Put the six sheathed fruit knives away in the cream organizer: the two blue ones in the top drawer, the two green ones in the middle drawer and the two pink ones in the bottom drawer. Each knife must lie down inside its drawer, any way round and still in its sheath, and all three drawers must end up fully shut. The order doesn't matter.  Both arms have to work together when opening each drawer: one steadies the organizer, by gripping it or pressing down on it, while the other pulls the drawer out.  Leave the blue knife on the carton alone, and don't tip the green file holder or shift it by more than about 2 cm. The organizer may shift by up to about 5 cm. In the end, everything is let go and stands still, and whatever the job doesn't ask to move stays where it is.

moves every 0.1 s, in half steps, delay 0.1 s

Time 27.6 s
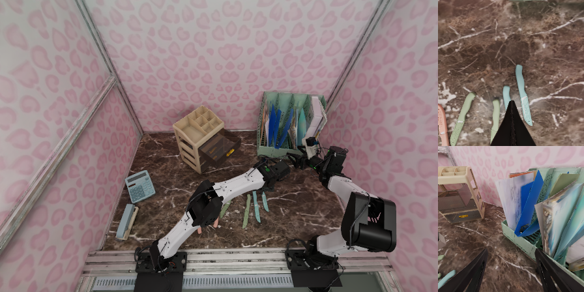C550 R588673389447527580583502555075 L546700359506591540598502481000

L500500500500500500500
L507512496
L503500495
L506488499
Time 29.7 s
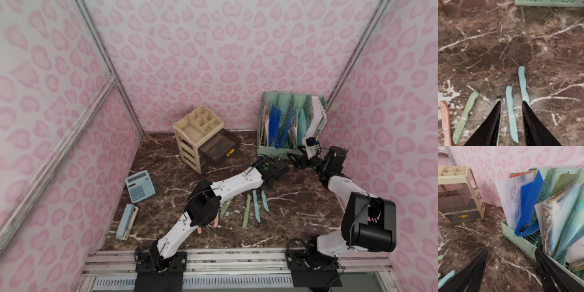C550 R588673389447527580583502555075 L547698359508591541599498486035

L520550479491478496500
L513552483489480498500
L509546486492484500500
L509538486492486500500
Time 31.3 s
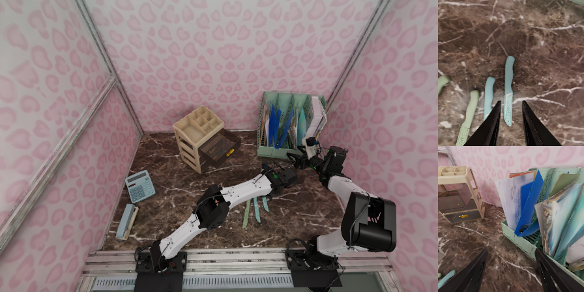C550 R588673389447527580583502555075 L555706354508592539599490504035

L496504499
L498502498
L498502498
L498502498
L496502499
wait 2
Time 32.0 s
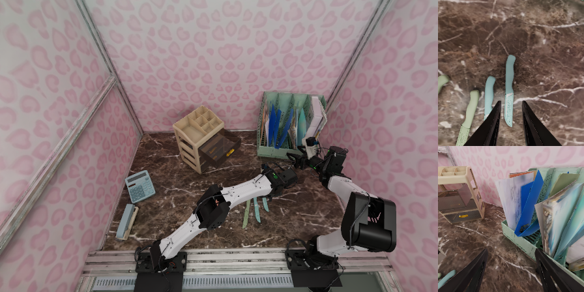C550 R588673389447527580583502555075 L554707353507592538599491504035

L502494502
L502494502
L502494502
L502494502
L502494502
L502494502
L502494502
L502494502
L502494502
L502494502
L502514510
L503528514
L502540516
L501542512498500502500
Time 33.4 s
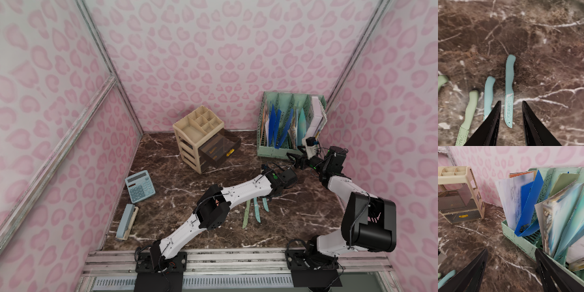C550 R588673389447527580583502555075 L555708353508592538599490504035

L497546513
L497548515
L497550515
L497550513497502505500
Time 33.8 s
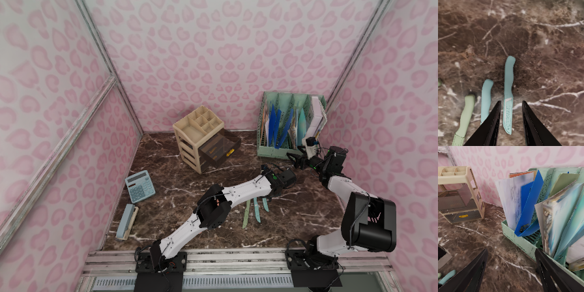C550 R588673389447527580583502555075 L555711355508592539599489505035

L496550511497502505500
L496550509495502505500
L495550507495502505500
L495546507497502505500
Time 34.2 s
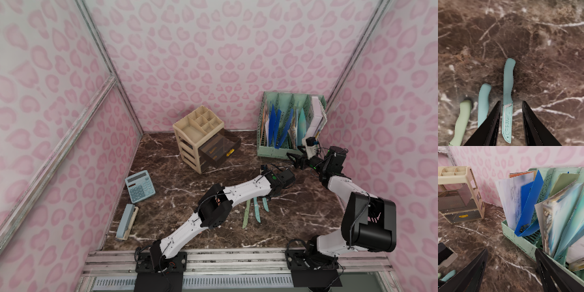C550 R588673389447527580583502555075 L555714356508592538599490505035

L495538505
L495534505
L493532504497502505500
L492530502497502505500
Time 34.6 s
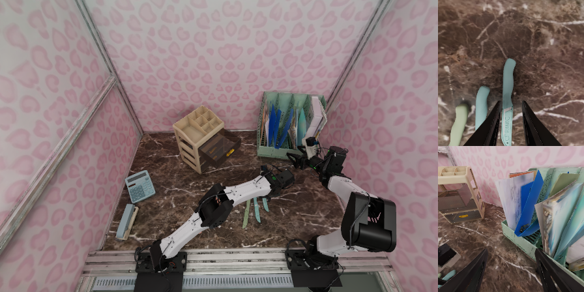C550 R588673389447527580583502555075 L556715357508592538599489505035

L492530502497502505500
L492530502497502505500
L494528501497502505500
L496522501
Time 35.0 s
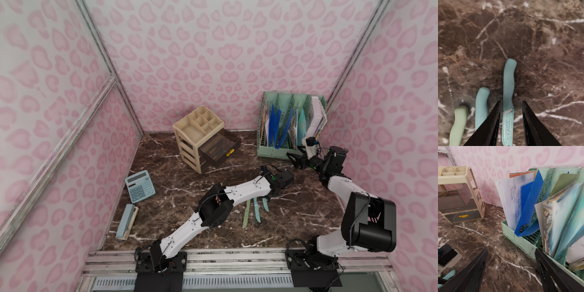C550 R588673389447527580583502555075 L555716357507592538599490504035

L498512498
hold
hold
hold
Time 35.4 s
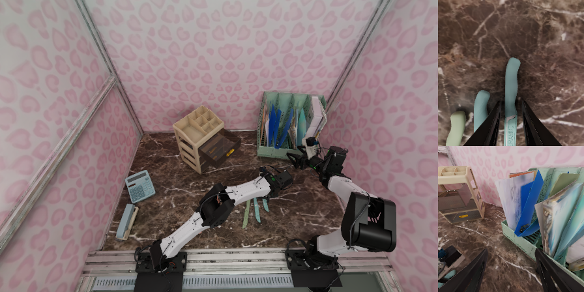C550 R588673389447527580583502555075 L555719357506593537600492504035

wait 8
L500498500500500500464
L500496500500500500464
L500496500500500500484
L500496500500500500484
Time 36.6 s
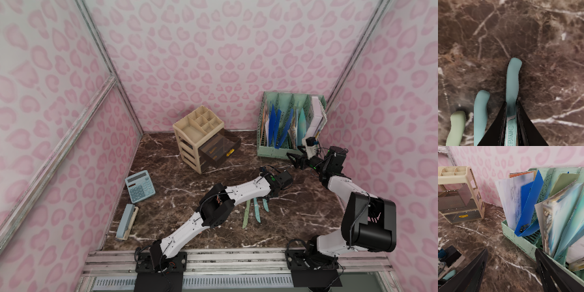C550 R588673389447527580583502555075 L555719357506593537600492504017

L500496500500500500484
L500470498
L499444494
L486412501504502499490
L473390508510504500490
L449372518515506503490
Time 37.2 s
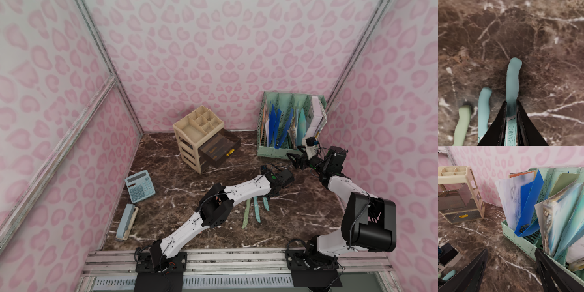C550 R588673389447527580583502555075 L554714357506593537600492503017

L431356532522508505490
L416356545526508506490
L411362551529508510490
L412370548527510512490
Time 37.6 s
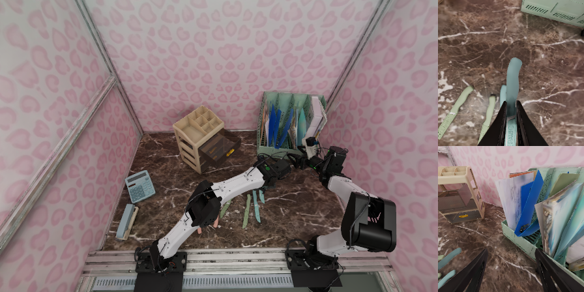C550 R588673389447527580583502555075 L544692361507589544600493498017

L416372545527512512490
L417374541527512512490
L413374540528512514490
L413370540529512512490
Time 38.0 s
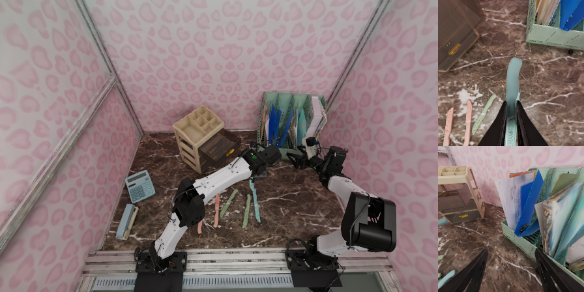C550 R588673389447527580583502555075 L534677367507585553600496493017

L413370540530512514490
L415370540527512512490
L415370540528512514490
L417368543529512512490
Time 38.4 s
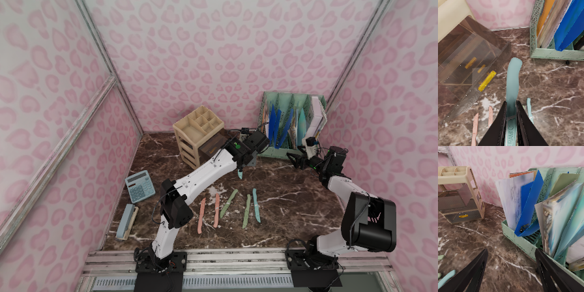C550 R588673389447527580583502555075 L522660373506579562599502487017

L415364543529512510490
L420382547526512508490
L425402552525512509490
L439450557516512509490
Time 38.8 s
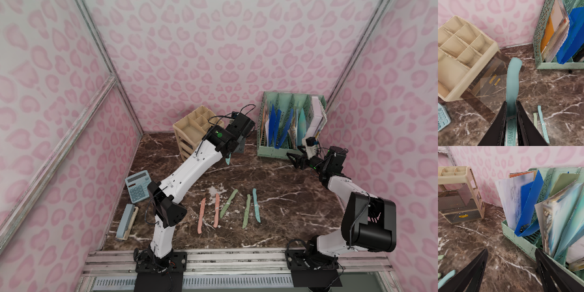C550 R588673389447527580583502555075 L510644381506572569598508483017

L460478558512512506490
L482486547508510500490
L495498540508508498490
L504506536505508497490
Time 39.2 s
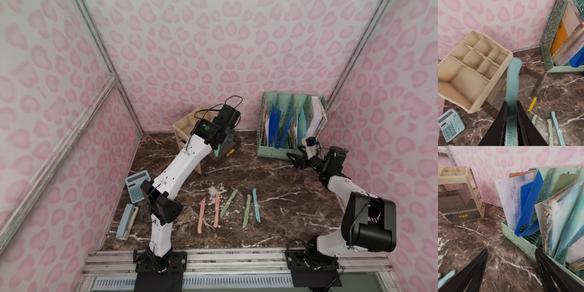C550 R588673389447527580583502555075 L500642389504571571597514481017

L504514538505506497490
L502514538505504497490
L504514536505502497490
L507510533505502497490
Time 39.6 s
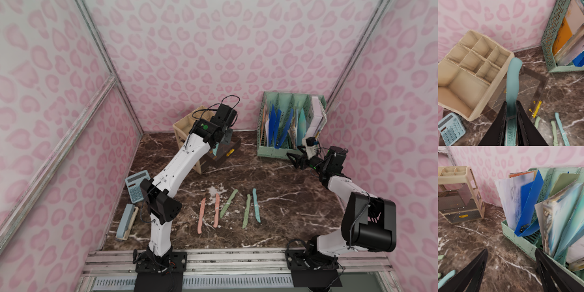C550 R588673389447527580583502555075 L499645392505571570597514479017

L507510533505502497490
L507512533
L505514532
L505514530503502497490
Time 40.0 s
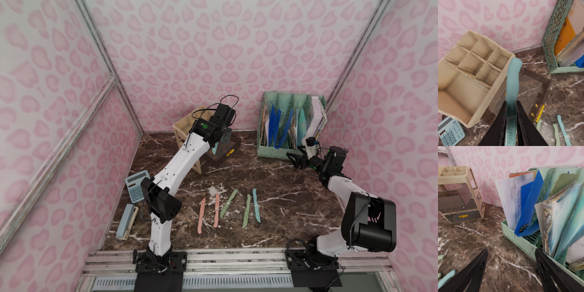C550 R588673389447527580583502555075 L499646394505571570597514479017

L508510525
L509504523503502495490
L511500520505502495490
L510496518505502495490
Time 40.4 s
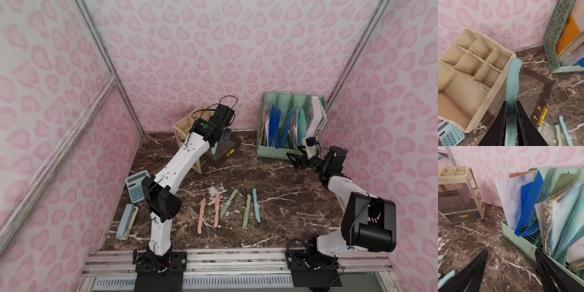C550 R588673389447527580583502555075 L498648395505572569596515478017

L508494519507500496490
L508494519507500496490
L508494517505500497490
L505496511
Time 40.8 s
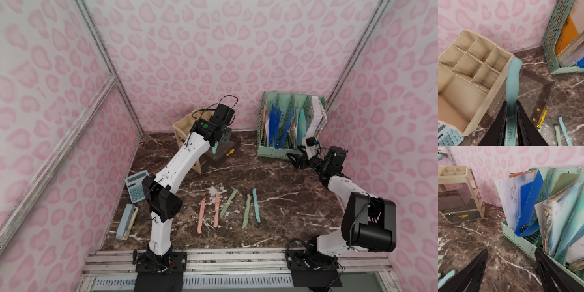C550 R588673389447527580583502555075 L499648396506571570596514478017

L502494508
L500490502
L500488500
L502494498
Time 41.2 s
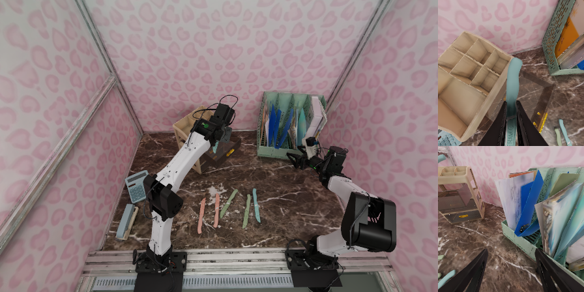C550 R588673389447527580583502555075 L499649398506571570597514478017

L500496498
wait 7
L500522500500500500509
L500546500
L498576502498498500500
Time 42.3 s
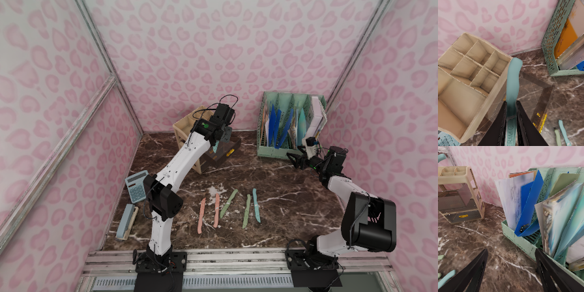C550 R588673389447527580583502555075 L500650398506571570597514478017

L498576502498498498500
L500558508
L500524508506498492500
L498512509497502495500
